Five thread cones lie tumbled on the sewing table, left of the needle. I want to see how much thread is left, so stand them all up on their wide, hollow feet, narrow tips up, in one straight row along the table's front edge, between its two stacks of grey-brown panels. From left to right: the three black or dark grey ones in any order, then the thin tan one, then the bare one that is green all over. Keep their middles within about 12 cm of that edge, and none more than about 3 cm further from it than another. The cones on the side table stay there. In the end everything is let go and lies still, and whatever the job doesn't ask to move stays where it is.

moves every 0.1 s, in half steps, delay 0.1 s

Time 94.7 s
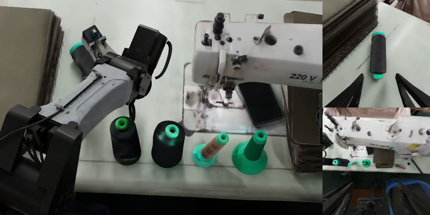C562 R569638319502586550600499498095 L470702376459574553581502559071

L489530523498506500500
L495520520500506500500
L497520516
L497518514
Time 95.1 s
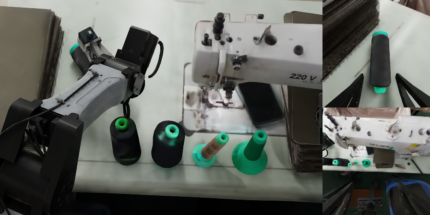C562 R569638319502586550600499498095 L467707379459574553581503558071

L497514510
L497514510
L495514510
L495518512
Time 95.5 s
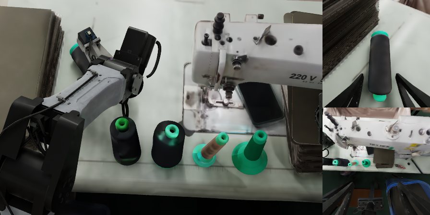C562 R569638319502586550600499498095 L466709381459574554581503558071

L495516510
L498510506
L500506504
L502504502
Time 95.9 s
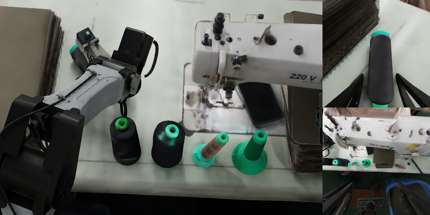C562 R569638319502586550600499498095 L465711382459574554581503558071

L502504502
L502504502
L502504500
hold
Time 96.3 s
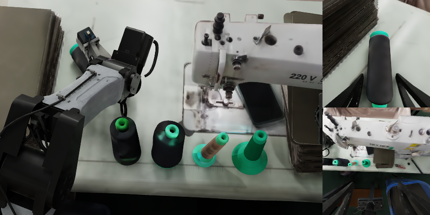C562 R569638319502586550600499498095 L465711382460574554582503557071

hold
hold
hold
hold
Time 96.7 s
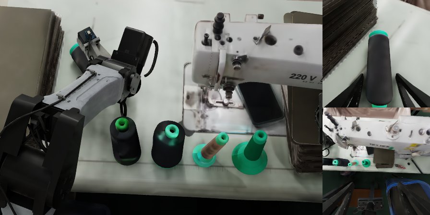C562 R569638319502586550600499498095 L466711382460574554582503557071

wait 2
L500500500500500500462
L498500500500500500462
L498500500500500500480
L500500500500500500488
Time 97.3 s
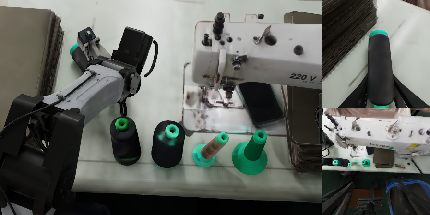C562 R569638319502586550600499498095 L466711382460574554582503557046

L500500500500500500488
L500500500500500500488
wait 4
L500486500
L502470500
L506442496500498494490
L511416489499494486490
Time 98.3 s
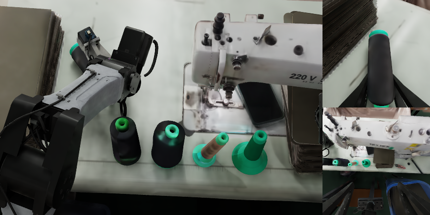C562 R569638319502586550600499498095 L466711382460575553583504556046

L523404475498488472490
L530394460498480462490
L531396450497474454490
L533408442495472450490
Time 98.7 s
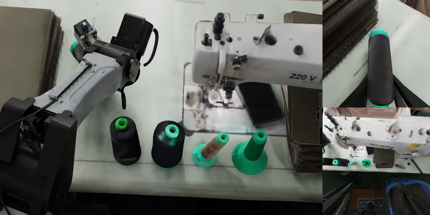C562 R569638319502586550600499498095 L468702380466581549580497560046

L528426436489472451490
L526436432487472451490
L519440437485472449490
L513440439487472449490
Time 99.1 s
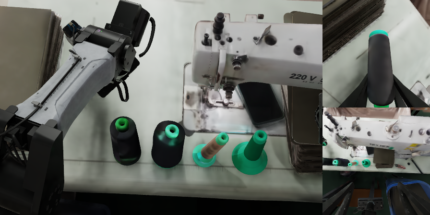C562 R569638319502586550600499498095 L472695372480589540570484570046

L507440442487472447490
L505440444487474447490
L505448440485476447490
L502458436483476447490
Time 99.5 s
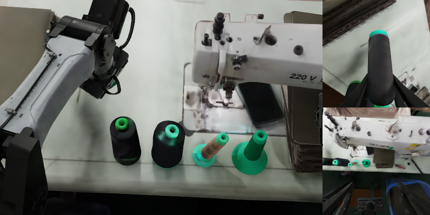C562 R569638319502586550600499498095 L472689367497594533555473579046

L500460430483476447490
L500458428485476447490
L498454420485474449490
L497452416485470453490
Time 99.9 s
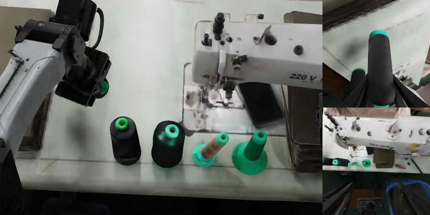C562 R569638319502586550600499498095 L469686359516595526537470588046

L499458412485466455490
L499466410484464459490
L499476416482462459490
L500480428484460459490
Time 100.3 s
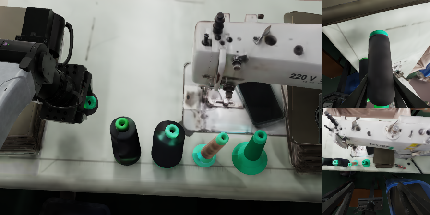C562 R569638319502586550600499498095 L466683346529593522516472595046

L505486446484460459490
L510488457486462457490
L515486473487464455490
L515486479489466451490
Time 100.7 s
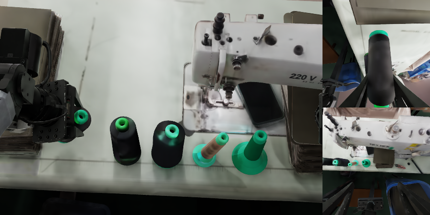C562 R569638319502586550600499498095 L464684339540589521493480598046

L517484487489468449490
L518482491491468448490
L518490495491470446490
L520510491487472445490
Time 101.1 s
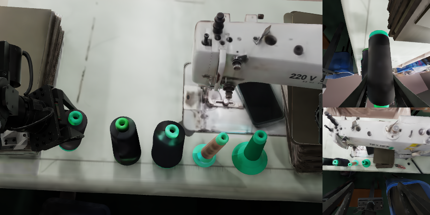C562 R569638319502586550600499498095 L463684339553580527473485595046

L521520485483482455490
L525542477480490467490
L526560470477498475490
L526570468475500479490
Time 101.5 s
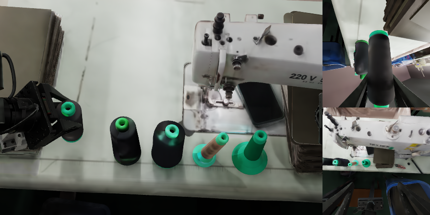C562 R569638319502586550600499498095 L461680341560570537461485591046

L526572466475502481490
L526580464473504481490
L526586462473504481490
L526590462473506481490
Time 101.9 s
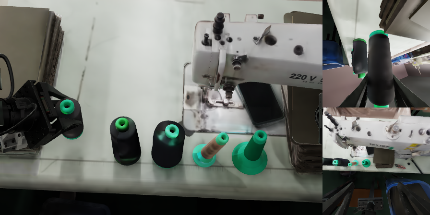C562 R569638319502586550600499498095 L461679343561568540459484590046

L526596460471506484490
L528596458469506484490
L528598456469506486490
L528598456469508488490
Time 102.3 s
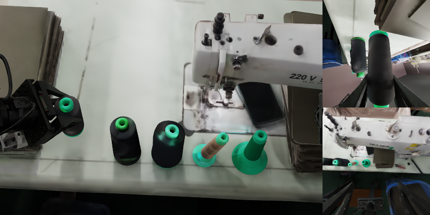C562 R569638319502586550600499498095 L461679343562566542458483589046

L527600454469508488490
L527600454467508488490
L527600454467508488490
L527600454467508488490
L527600454467508488490
L520574467475506491490
L515550477484504493490
L507526488492502496490
L502506496498500500490
L504498494494502498490
L507488490490504497490
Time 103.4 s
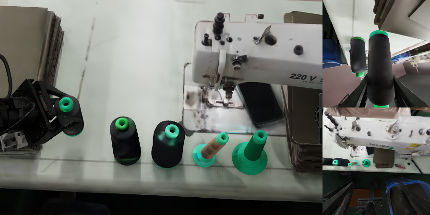C562 R569638319502586550600499498095 L461679343562566542457483589046

L515486477482508493490
L520482463475510489490
L525484453475510489490
L529488446477510487490
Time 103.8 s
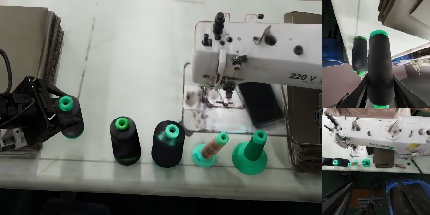C562 R569638319502586550600499498095 L461678343562569537459488590046

L529498450483508487490
L528500456489506489490
L524510465493506490490
L522516469495506490490
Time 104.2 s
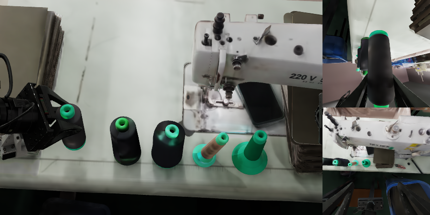C562 R569638319502586550600499498095 L462680338564570530460498592046

L521518481500506492490
L521522487504506492490
L522526491504504492490
L522528491502504492490
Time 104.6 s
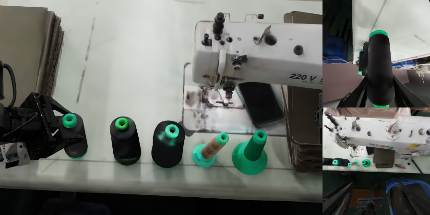C562 R569638319502586550600499498095 L462685336565571529460499592046

L520522493500504492490
L520518493500504492490
L520514491500504492490
L519514487498504492490
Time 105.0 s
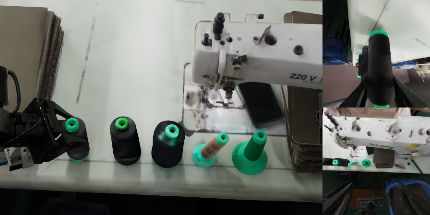C562 R569638319502586550600499498095 L463689337565570530460497592046

L519510487498504492490
L519510487498504492490
L519512485498504492490
L519510485496504492490
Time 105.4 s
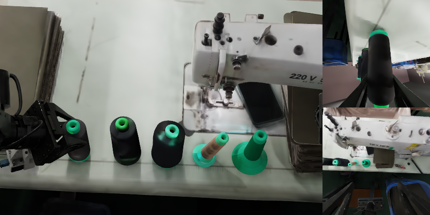C562 R569638319502586550600499498095 L463692337564570531460496592046

L519506485495504490490
L519502485495504490490
L519502483496504492490
L519502483496504492490
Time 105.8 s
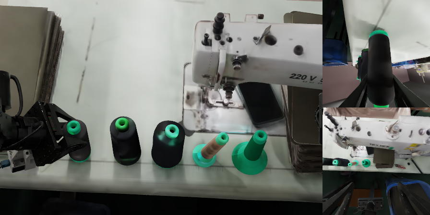C562 R569638319502586550600499498095 L463692337565570531461496592046

L519502483494504492490
L517502483494504492490
L515502483494504494490
L511502485494502494490
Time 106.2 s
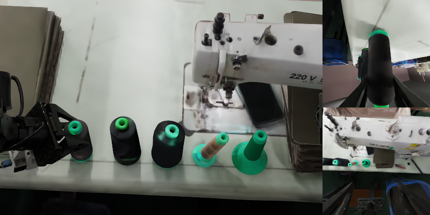C562 R569638319502586550600499498095 L464692337566568531461496592046

L507502488494500496490
L503502490
L500502492
L500502494
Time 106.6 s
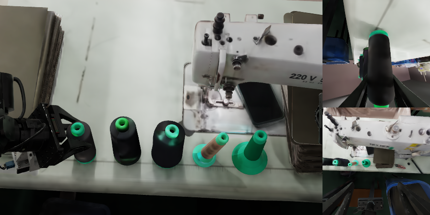C562 R569638319502586550600499498095 L465692336568567529463497593046

L500502494
L500502494
L498502494
L498502496
L498502496
L498502496
L498502496
L498502496
hold
L500500498500500502524
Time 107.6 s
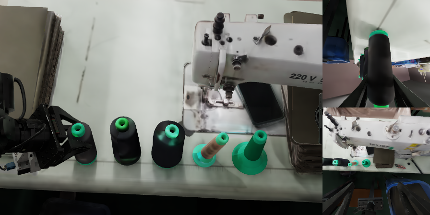C562 R569638319502586550600499498095 L465692336568567529462499593046

L500500500500500500524
L500498506504500500517
L495488522514502501500
L491476527516502503500
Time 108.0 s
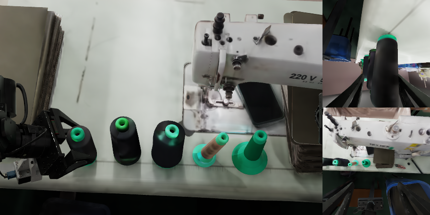C562 R569638319502586550600499498095 L466694332569569524462506592069

L485464525518502503500
L475436523522500503500
L467408524528500504500
L463386516540494506500
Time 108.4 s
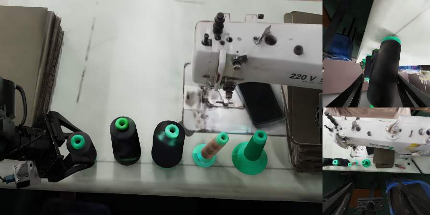C562 R569638319502586550600499498095 L465692330569569522461510592069

L464378506546490507500
L468390506538494508500
L469406512524500507500
L468428530506508502500
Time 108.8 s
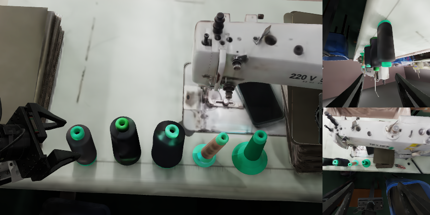C562 R569638319502586550600499498095 L461677327566567534457498590069

L466434540498516500500
L476456535502516500500
L489474519508514500500
L496484508514510499500
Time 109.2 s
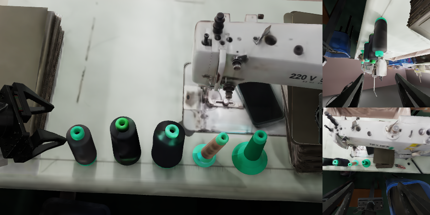C562 R569638319502586550600499498095 L457669330567569526459505591069

L493482518518508499500
L491480527522506501500
L490480531522504501500
L492482531520504503500
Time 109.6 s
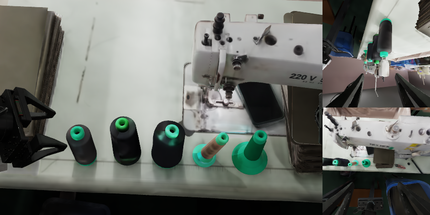C562 R569638319502586550600499498095 L458669328569569523462507592069

L493486526516502501500
L495494518510502501500
L497500510
L498500506
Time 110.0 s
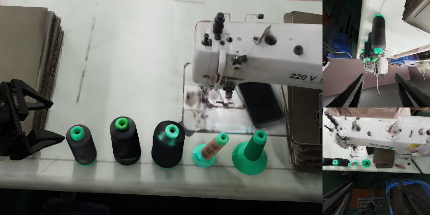C562 R569638319502586550600499498095 L457667331569567527463500593069

hold
hold
hold
hold
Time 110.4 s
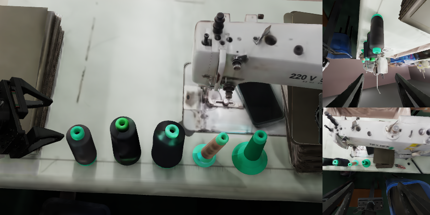C562 R569638319502586550600499498095 L457667332568567528463499593069

hold
hold
hold
hold
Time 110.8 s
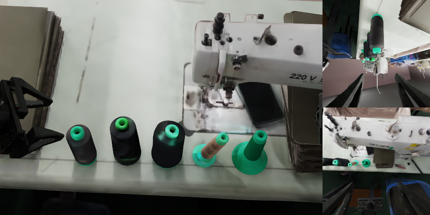C562 R569638319502586550600499498095 L457667332568567528463499593069

hold
hold
hold
hold
